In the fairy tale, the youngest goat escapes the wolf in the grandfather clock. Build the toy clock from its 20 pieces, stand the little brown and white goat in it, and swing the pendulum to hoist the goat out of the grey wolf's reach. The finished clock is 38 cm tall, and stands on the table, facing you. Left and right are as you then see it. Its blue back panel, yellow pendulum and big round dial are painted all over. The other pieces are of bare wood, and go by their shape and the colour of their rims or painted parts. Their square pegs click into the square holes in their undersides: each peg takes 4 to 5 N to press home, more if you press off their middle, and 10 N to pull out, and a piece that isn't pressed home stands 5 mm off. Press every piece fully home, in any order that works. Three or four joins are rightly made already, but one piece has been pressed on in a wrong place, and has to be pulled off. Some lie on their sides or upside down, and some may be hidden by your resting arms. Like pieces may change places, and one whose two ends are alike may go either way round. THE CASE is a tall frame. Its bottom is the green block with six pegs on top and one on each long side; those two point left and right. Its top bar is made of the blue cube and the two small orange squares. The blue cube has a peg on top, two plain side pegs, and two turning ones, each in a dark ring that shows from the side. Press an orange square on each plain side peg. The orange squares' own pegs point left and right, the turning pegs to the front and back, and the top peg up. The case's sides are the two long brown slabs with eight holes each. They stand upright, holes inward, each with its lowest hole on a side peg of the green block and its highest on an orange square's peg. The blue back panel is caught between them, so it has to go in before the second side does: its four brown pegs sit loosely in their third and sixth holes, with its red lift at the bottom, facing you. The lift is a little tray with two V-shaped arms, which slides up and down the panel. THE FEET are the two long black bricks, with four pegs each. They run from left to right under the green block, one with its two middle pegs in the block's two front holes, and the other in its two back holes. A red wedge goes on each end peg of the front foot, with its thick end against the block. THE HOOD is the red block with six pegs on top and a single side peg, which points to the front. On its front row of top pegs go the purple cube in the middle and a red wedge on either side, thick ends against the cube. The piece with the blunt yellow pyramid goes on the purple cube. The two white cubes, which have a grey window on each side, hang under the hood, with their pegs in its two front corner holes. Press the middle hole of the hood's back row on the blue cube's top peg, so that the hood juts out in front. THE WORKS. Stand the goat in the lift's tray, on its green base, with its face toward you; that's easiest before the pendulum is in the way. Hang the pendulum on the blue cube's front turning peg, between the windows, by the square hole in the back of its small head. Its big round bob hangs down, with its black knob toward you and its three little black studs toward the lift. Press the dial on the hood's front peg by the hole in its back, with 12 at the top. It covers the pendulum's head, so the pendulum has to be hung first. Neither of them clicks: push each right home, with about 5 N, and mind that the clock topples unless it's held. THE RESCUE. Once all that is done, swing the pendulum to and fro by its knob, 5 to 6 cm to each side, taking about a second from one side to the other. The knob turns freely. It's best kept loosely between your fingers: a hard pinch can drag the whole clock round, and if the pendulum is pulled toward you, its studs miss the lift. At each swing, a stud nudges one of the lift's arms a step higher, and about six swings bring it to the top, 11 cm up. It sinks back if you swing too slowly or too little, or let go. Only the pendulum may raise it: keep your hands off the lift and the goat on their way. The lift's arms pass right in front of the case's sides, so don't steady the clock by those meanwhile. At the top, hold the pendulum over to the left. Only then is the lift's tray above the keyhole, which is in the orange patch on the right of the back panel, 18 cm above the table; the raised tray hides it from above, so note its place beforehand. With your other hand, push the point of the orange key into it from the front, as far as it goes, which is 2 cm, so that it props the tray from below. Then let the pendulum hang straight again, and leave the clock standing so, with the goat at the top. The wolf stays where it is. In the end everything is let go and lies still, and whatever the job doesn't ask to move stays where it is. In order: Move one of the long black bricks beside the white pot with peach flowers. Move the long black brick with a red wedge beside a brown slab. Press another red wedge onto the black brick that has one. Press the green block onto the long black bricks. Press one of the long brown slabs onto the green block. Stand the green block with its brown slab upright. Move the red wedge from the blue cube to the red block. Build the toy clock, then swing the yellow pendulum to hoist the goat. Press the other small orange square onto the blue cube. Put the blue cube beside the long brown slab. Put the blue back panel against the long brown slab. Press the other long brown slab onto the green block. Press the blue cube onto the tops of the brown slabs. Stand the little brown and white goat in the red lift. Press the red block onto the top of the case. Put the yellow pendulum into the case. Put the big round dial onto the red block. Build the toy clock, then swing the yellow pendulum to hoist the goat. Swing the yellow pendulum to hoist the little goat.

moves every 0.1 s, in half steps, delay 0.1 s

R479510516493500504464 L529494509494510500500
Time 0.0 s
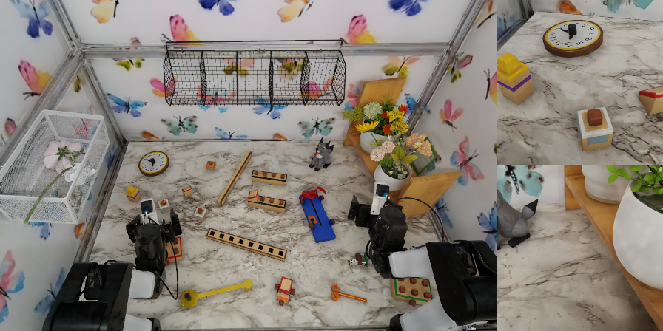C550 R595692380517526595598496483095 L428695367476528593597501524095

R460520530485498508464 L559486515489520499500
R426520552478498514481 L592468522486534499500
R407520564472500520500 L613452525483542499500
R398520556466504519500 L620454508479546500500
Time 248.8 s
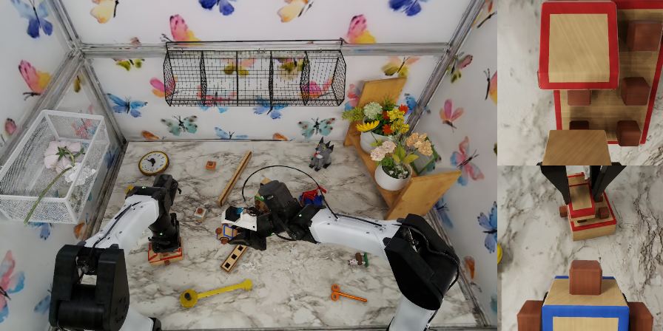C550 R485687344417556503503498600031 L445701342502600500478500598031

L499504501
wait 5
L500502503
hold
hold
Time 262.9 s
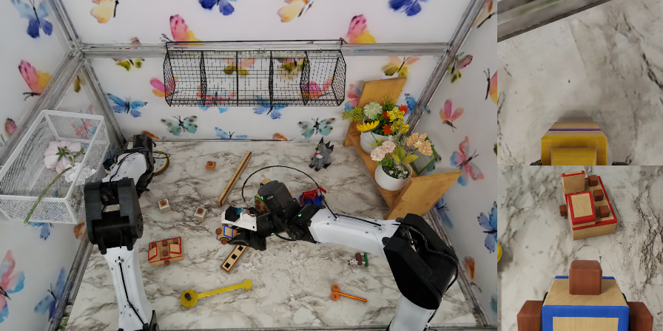C550 R485687344417556503503499600031 L400707397453587517533500594034

L499498501501500501486
L499498501501500501486
L499498501501500501486
hold
hold
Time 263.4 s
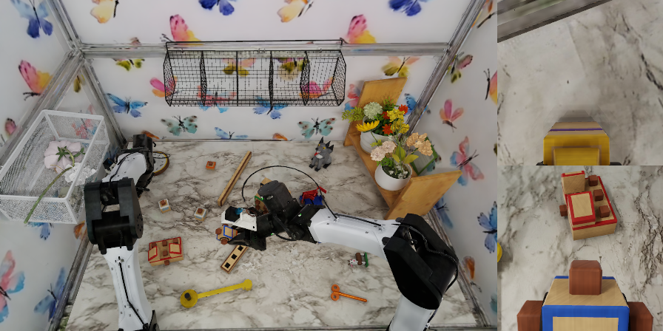C550 R485687344417556503503499600031 L400707397453586517533500594031

hold
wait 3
L500478492497500500490
L501458486494500500490
L500430492497500500490
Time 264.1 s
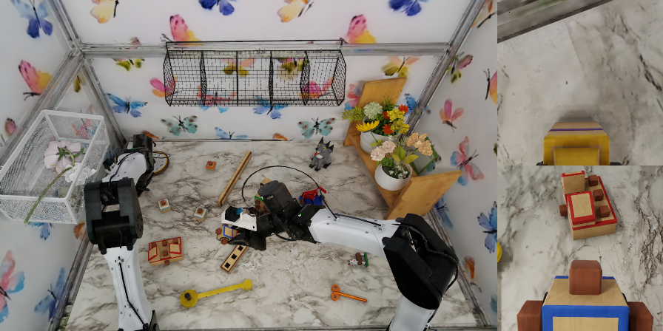C550 R485687344417556503503499600031 L400707397453587517534500594031

L499402501504500502490
L514404477507502499490
L530414444504502499490
L566434393493516498490
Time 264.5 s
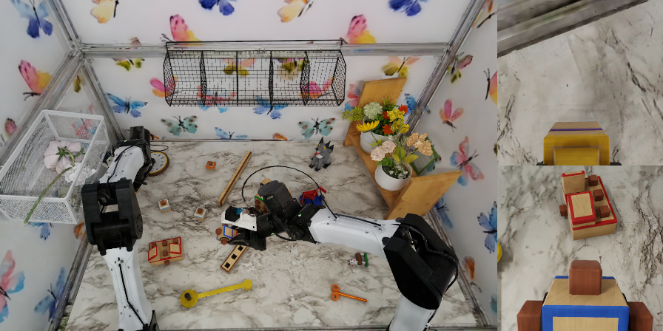C550 R485687344417556503503499600031 L400699396453586517534500594031

L594452362482530495490
L622468360472550496490
L631470373471564494490
L631470394475574493490
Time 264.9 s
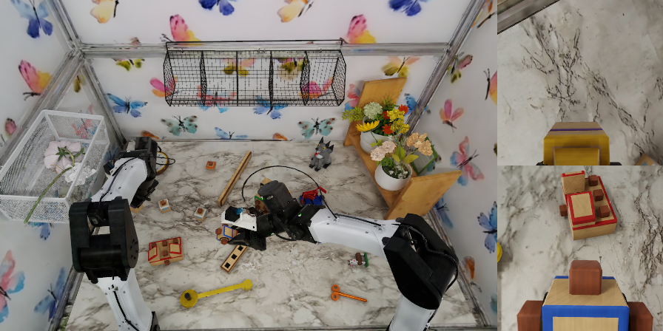C550 R485687344417556503503499600031 L413692375456588515547509588031

L630472406478578487490
L620460415493582483490
L612450419504586478490
L573440411521580481490
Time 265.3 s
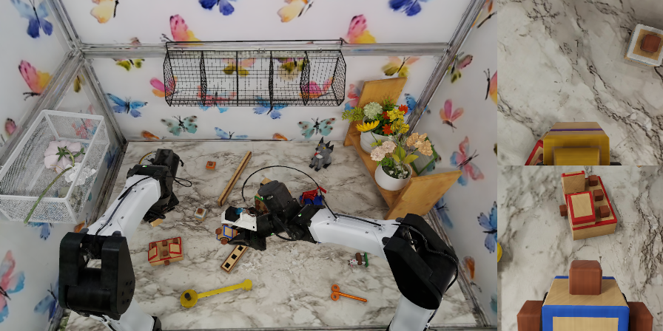C550 R485687344417556503503499600031 L431687361467592523577512562031

L544430408535576485490
L519456422537562494490
L509480441534552499490
L508520466515534502490
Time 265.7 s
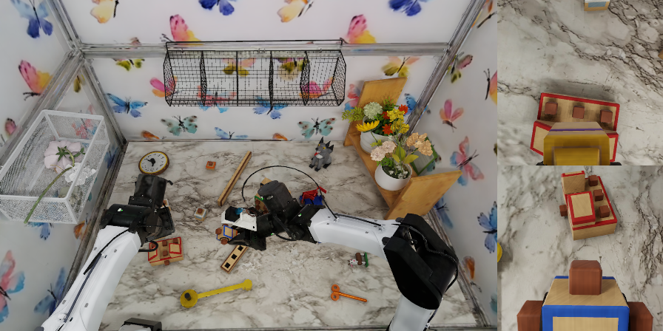C550 R485687344417556503503499600031 L436678345484587546594500534031

L508544479500522500490
L513530497499514499490
L511514506502510496490
L511498512506506495490
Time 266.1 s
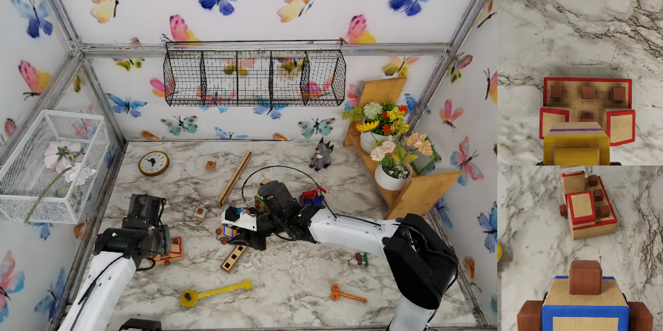C550 R485687344417556503503499600031 L436684339487587547597502524031

L511492512509504495490
L511504509506504495490
L509516508506504495490
L508514506506504495490
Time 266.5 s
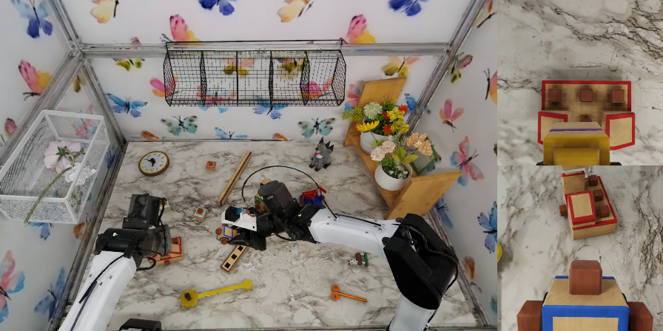C550 R485687344417556503503499600031 L436685340487587547597502523031

L509506508506504495490
L509492510509502495490
L509490510509502495490
L509492508507502493490
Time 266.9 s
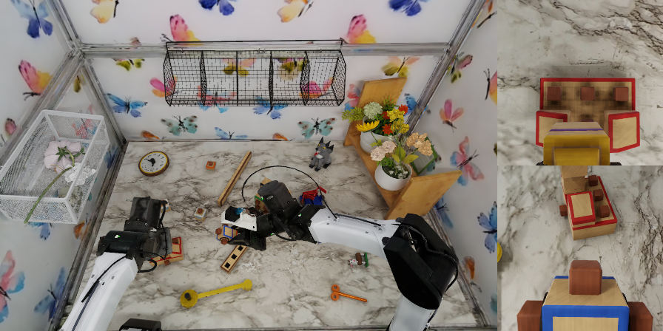C550 R485687344417556503503499600031 L436687340487587547597502523031

L509492508506502495490
L509492508506502495490
L509492508506502495490
L509492508506502495490
L509492508506502495490
L509492508506502495490
L508492506506502495490
L507494505504502496490
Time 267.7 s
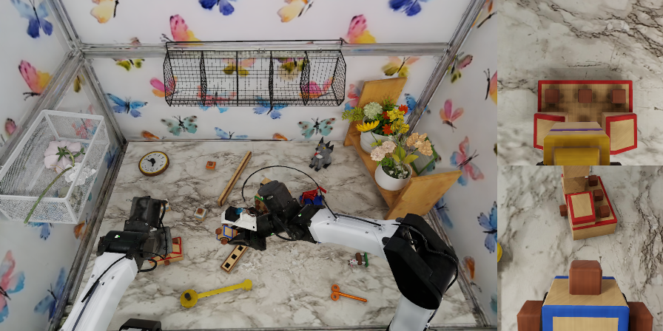C550 R485687344417556503503499600031 L436687340488587548597501522031

L504496502
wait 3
L503502500
L503506500
L504512499
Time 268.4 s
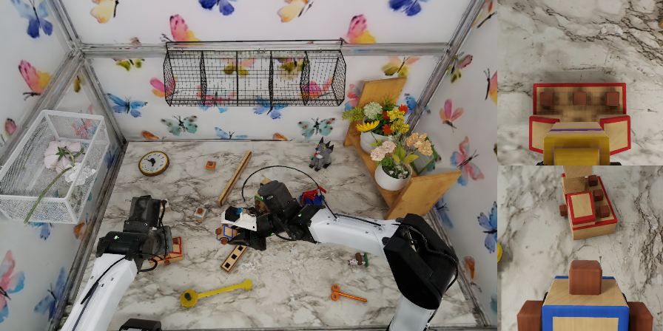C550 R485687344417556503503499600031 L437686341489586549598500522031

L504514499
L506514500
L504512502
L504514502501500499490
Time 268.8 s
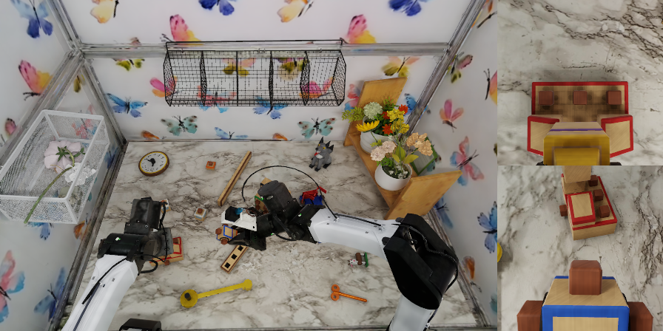C550 R485687344417556503503499600031 L437688341489586549598500522031

L504514502
L504510502
L504504502
L504502502
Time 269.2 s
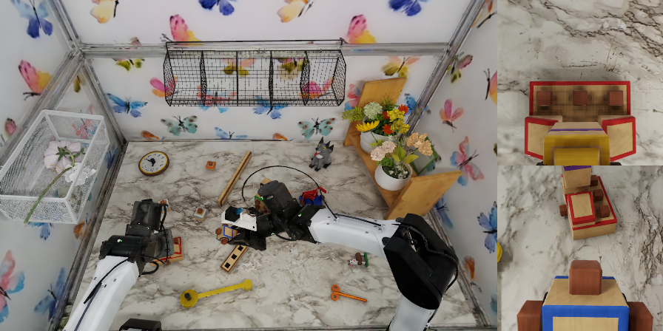C550 R485687344417556503503499600031 L437690341489586549598500522031

L503502500
L503502500
L504504499
L504504499
L503504497
L503504497
L503502497
L504502499
L504502499
L504502499
L504502499
L504502499
L501504499
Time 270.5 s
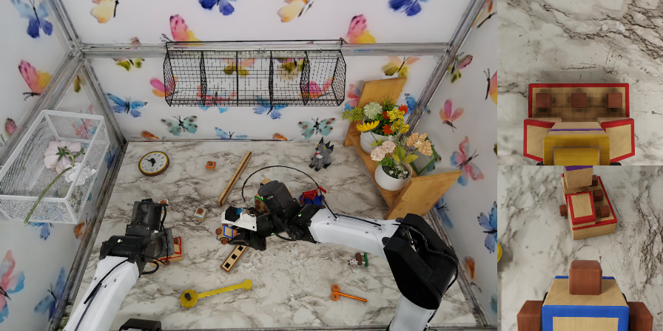C550 R485687344417556503503499600031 L437690341489586550598499522031

L501504499
L501506499
L501506499
L501504499
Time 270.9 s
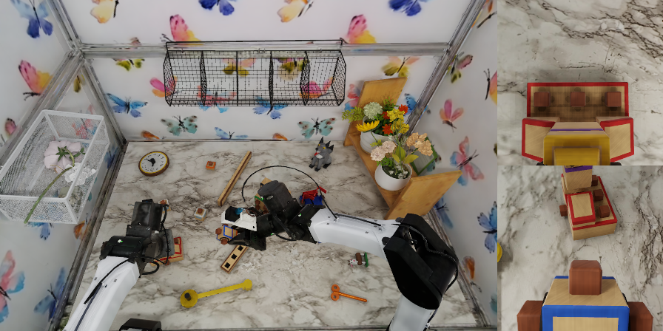C550 R485687344417556503503499600031 L437691341490586550598499522031

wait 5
L500502500
hold
L500504500
L500504500
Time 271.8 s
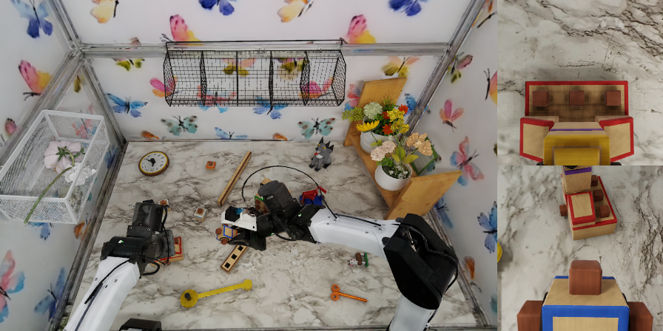C550 R485687344417556503503499600031 L437691341490586549598499522031

L500506500
L499504501
L499504501
L499504501
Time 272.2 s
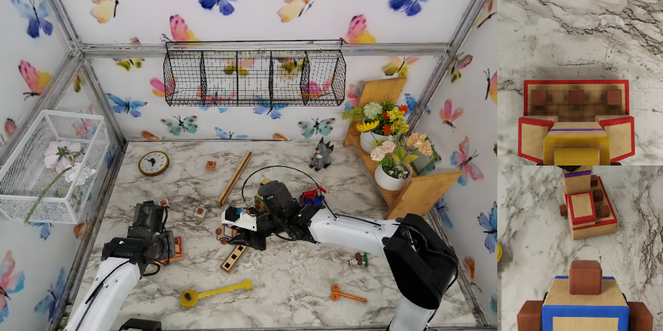C550 R485687344417556503503499600031 L438692340490586549598499522031

L499506501
L499506501
L499506501
L499508501
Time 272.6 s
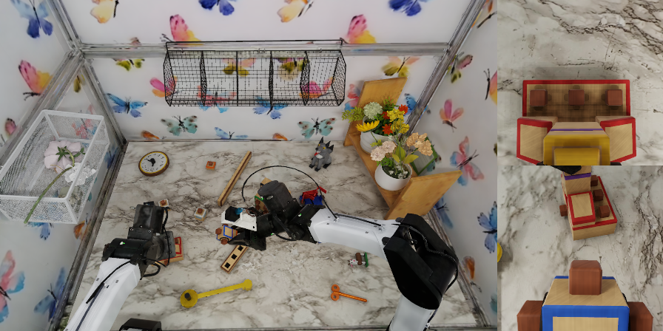C550 R485687344417556503503499600031 L438693340490586549598499522031

L499510501
L499512501
L497512503
L497512503
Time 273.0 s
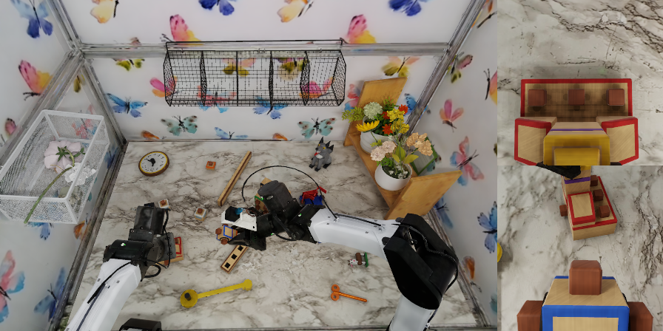C550 R485687344417556503503499600031 L438694340490586549598499522031

L497508503
L497504503
hold
hold
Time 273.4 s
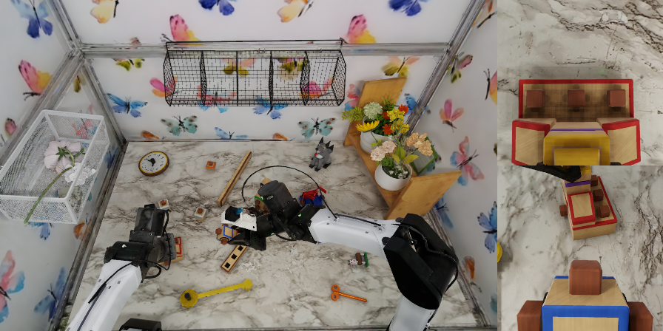C550 R485687344417556503503499600031 L438695340490586550598499522031

hold
hold
hold
hold
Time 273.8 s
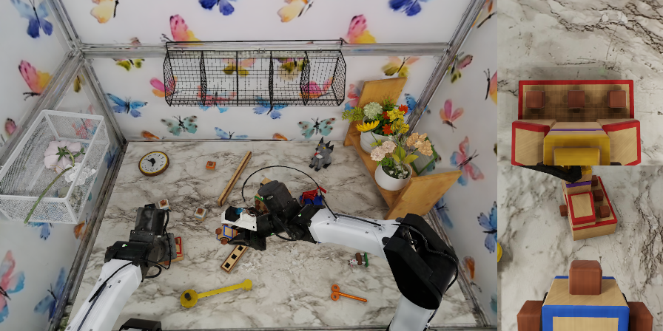C550 R485687344417556503503499600031 L438696341490586550598499522031

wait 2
L499502499
L499504499
L499504499
L499506499
L499506499
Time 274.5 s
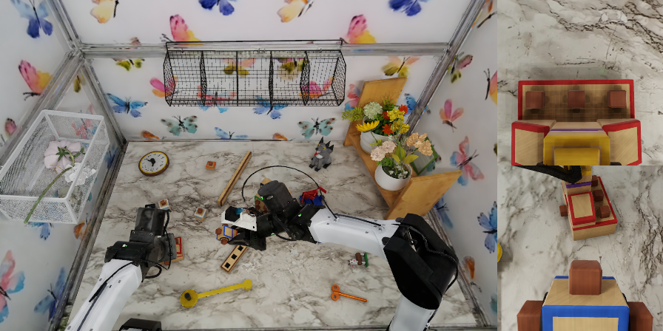C550 R485687344417556503503499600031 L438696341490586550598499521031

L499508499
L500508500
L500508500
L500508500
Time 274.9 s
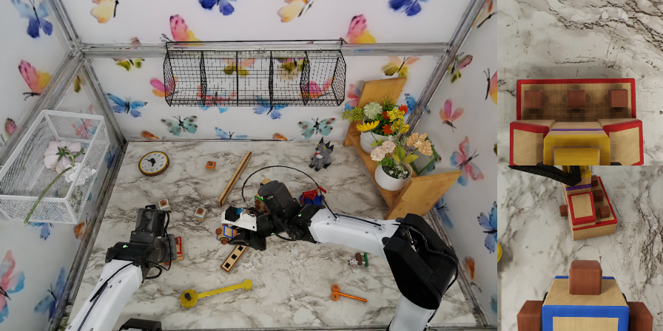C550 R485687344417556503503499600031 L438697341490586550598499521031

L499508499
L499508499
L499506499
hold
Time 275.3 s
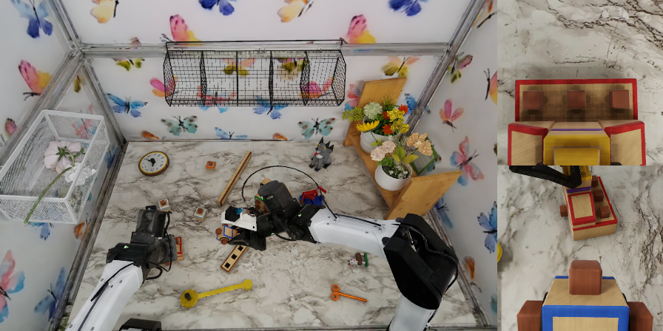C550 R485687344417556503503499600031 L438698341490586550598499521031

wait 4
L502518487492500500490
L503536476486502499490
L504548462479502497490
L504554451472502498490
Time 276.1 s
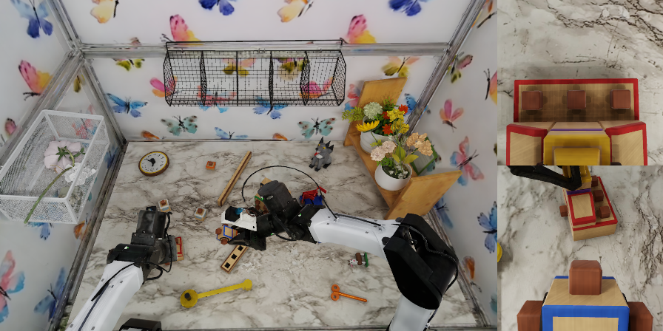C550 R485687344417556503503499600031 L438699341490586550598499521031

L502558436466502498490
L502568424459502499490
L503566425460502498490
L503566428460502498490
L503564428460502498490
L503564428460502498490
L501546451472502498490
L500526473484500501490
L501510489494500500490
L500494503503500500490
L501496501
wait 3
R511478512514496506490 L503500500497500500524
R521454524527492516490 L503500500497500500524
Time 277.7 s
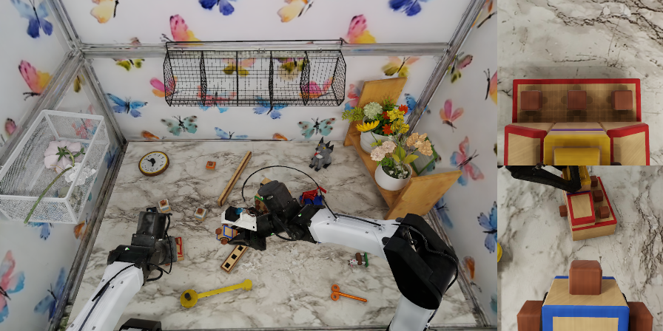C550 R485687344417556503503498600031 L438699341490586550598499521033

R539430538551488527490 L500500500499500499518
R553410547569482535490 L501494501
R557396546584480538490 L501492501
R555392544591478537490 L500492503
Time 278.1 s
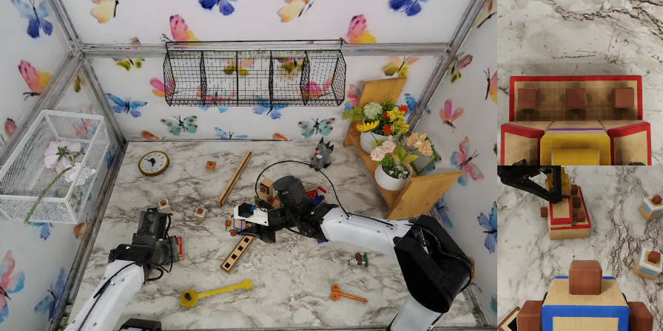C550 R492682351412547511501480598031 L438700340491587548598499521053

R560402532593478530490 L499488484499500501500
R562412525595480525490 L500484467496500501500
R566420517594484518490 L513464464500502497500
R569426511594486515490 L526448466505502493500
